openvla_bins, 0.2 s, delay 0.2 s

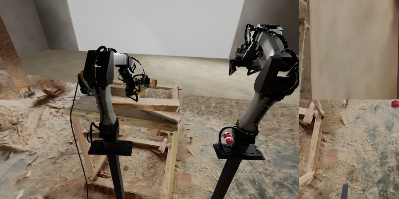R 485 -142 804, 3 54 84, 100 1 -4, 94. L -74 -28 918, 39 74 55, -10 62 -78, 93. Camera 1292, 0 -86 -51

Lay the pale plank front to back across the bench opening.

128 128 128 128 128 128 255 128 132 131 128 128 127 255
